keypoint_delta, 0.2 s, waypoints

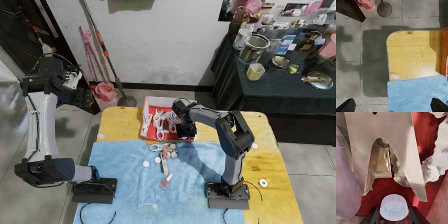R 114 897 438, 0 100 -1, 100 0 9, 41. L -349 611 461, 3 89 45, 100 -1 -6, 92. Camera 923, 2 83 55, 100 -3 0

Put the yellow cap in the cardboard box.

R500468498504499500495499500 L500500500
